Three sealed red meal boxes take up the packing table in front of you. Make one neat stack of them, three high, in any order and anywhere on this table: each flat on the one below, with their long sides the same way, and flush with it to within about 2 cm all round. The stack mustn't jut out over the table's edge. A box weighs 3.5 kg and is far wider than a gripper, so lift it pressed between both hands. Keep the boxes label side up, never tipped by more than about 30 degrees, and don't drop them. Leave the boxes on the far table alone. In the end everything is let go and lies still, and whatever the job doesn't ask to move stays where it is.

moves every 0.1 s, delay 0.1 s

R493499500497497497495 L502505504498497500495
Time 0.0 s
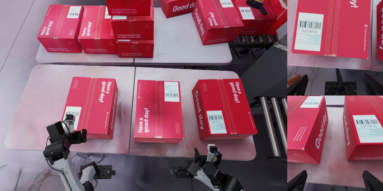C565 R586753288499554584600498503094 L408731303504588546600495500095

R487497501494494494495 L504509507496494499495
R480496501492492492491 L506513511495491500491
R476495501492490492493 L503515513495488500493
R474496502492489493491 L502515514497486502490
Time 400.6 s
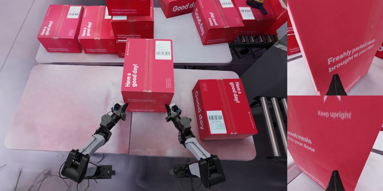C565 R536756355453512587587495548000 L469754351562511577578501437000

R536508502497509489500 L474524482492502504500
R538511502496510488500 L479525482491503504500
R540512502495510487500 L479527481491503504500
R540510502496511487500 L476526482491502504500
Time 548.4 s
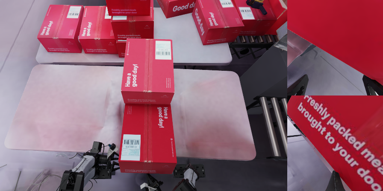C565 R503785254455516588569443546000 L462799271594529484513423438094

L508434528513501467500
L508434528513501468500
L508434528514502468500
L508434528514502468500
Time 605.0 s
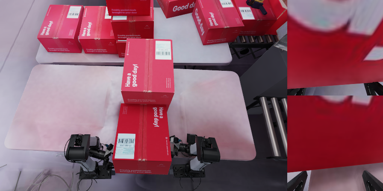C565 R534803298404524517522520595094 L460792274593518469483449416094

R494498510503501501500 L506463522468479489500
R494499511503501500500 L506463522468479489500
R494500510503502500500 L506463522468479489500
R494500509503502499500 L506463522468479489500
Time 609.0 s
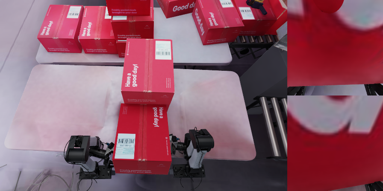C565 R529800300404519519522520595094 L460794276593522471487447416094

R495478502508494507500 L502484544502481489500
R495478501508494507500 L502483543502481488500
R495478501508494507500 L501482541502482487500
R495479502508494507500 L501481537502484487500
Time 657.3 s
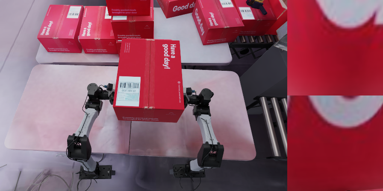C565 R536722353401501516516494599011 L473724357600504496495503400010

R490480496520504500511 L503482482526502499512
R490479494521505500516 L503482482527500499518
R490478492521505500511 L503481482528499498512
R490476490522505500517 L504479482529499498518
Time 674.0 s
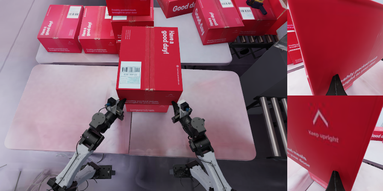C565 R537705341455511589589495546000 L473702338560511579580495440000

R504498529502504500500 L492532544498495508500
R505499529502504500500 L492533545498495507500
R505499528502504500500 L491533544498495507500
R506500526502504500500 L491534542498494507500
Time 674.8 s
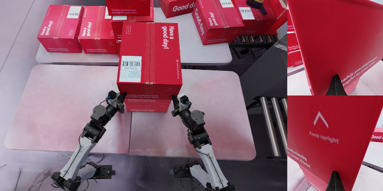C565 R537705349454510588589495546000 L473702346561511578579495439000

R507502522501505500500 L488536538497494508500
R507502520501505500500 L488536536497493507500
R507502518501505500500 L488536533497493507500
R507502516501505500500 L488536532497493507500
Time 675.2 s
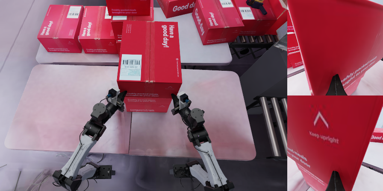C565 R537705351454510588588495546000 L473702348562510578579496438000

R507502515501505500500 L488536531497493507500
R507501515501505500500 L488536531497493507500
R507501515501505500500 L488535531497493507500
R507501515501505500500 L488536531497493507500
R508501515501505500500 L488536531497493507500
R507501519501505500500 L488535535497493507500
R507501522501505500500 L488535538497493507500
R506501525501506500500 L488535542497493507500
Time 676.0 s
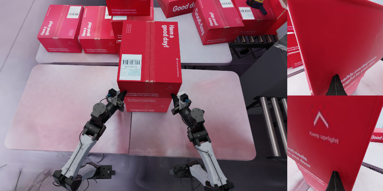C565 R537705351454510588588495547000 L473702349562510578578496438000

R506501526501506500500 L487536543497492507500
R506502526501505500500 L487536543497493507500
R507502525500505500500 L487537542497493507500
R507502525500505500500 L487537541497493507500
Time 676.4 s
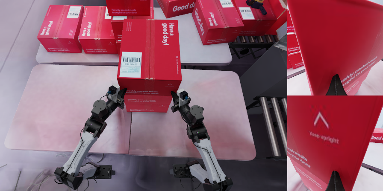C565 R537705355454509589589495546000 L473702353562510578579495439000

R506502524500505500500 L487538540497493508500
R507502521501505500500 L487537538497493508500
R507502521501505500500 L486538538497494508500
R506503522501505500500 L486538538497494507500
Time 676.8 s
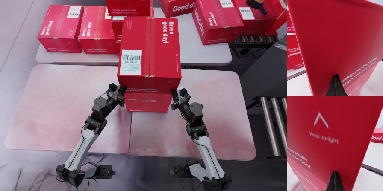C565 R537705358455510589589495546000 L473702356561510578579496439000

R506504522500505499500 L486538538497494507500
R507503520500505500500 L486538536497493507500
R507503517500505500500 L487538534497493507500
R507506516500505499500 L487539531496493507500
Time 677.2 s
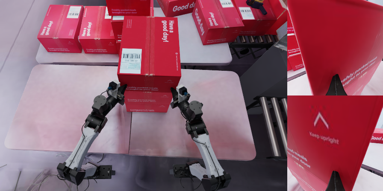C565 R536705360455510589589495546000 L473702358562510578579496438000

R506507516499505499500 L487539530496493507500
R506507516499505499500 L487538530496493507500
R506507516499505499500 L487538530496493507500
R506507516500505499500 L487538530496493507500
R506507516500505499500 L487538530496493507500
R503506502499501500500 L491537516496496507500
R499505489499497500500 L495535502496500507500
R500505476499496500500 L496535488496502507500
R502504464499495500500 L497534476496504507500
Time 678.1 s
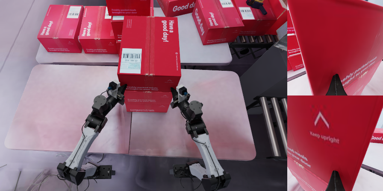C565 R537706359455510589589495546000 L473702357562510578579496438000

R507502457500496500522 L493534469496503507522
R511501455500496500522 L490537468495502507522
R514507457499497500540 L487546470493502508540
R516512460497497499525 L485552474491501509525
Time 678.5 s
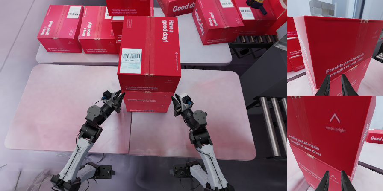C565 R539704347453508588588495548027 L468698344563504578578497437027

R517516466496498499538 L485555479489501509538
R516515471496498499525 L486555484489501509526
R512515476496498499513 L487555491489501510514
R506514484496497498500 L492554501489501510500
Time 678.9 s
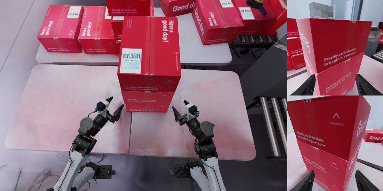C565 R545705336453507588588495547070 L463698331563503577577498437070

R503514487496497498525 L495555505488501510525
R503514488496497499525 L496555506488501510525
R504514488496498499513 L495556505488500509514
R503512488497498499500 L495552505490500509500
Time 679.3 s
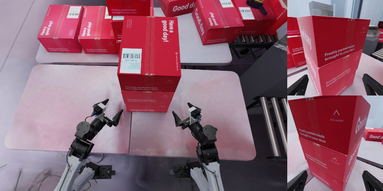C565 R547707332453508588588495548094 L460700328564504577577498436094

R502510489498498499500 L495550506490501509500
R502511490498498499500 L496549508490501509500
R503511490497498499500 L496550508489501509500
R503509490498498499500 L497551507489501509500
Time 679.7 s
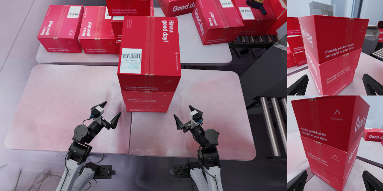C565 R549707328452507588588494548094 L458700325564504577577498436094

R501510494497498499500 L498550510490500509500
R499510496497498499500 L500549513490500509500
R498509497497498500500 L501549515490500509500
R498508498 L501548517489500509500
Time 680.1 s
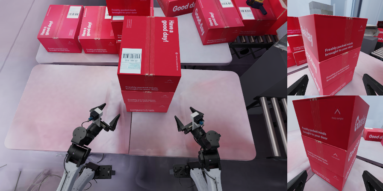C565 R550707326452507588587494548094 L457701323564504577577498436094

R498507498 L501548517489500509500
R499507498 L501548516490500509500
R499507498 L501547516490500508500
R499507498 L501546516490500508500
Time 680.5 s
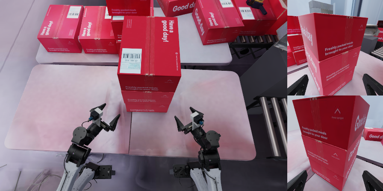C565 R550707326452507587587495548094 L457702323564504577577498436094

R499507498 L501546516490500508500
R499507498 L501545516490500508500
R499507498 L501545516490500508500
R499507498 L501546516490500508500
R499507498 L501546516490500508500
R499506498 L501546516490500508500
R500503499 L501546516490500508500
L501546516490500508500
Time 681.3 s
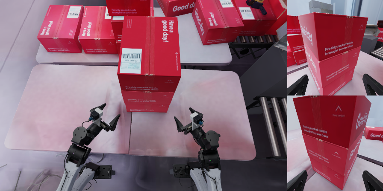C565 R549709326451509587587495549094 L457702323564505577577498436094

L501540514491500507500
L500527509494500506500
L500515504497501503500
L500507501
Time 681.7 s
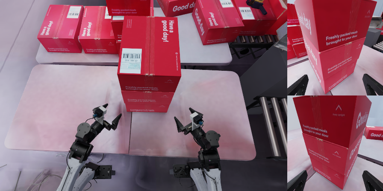C565 R549709326451509587587495549094 L458711327563515576577498437094

L500504501
L500504500
L500504500
L500504501
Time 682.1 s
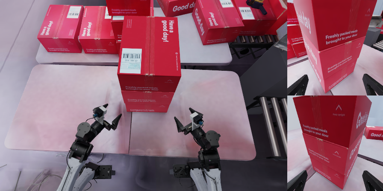C565 R549709326451509587587495550094 L458712327563515576577498436094

L500504501
L500504501
L500504501
L500504501
L500504501
L500503501
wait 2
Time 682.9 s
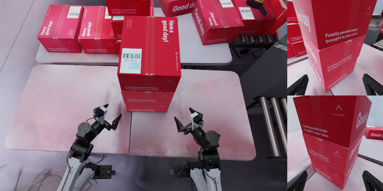C565 R549709326451509587587495550094 L458713327563516576577498436094

hold
hold
hold
hold
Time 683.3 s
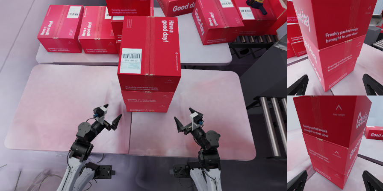C565 R549709326451509587587495550094 L458713327563516576577498436094

done
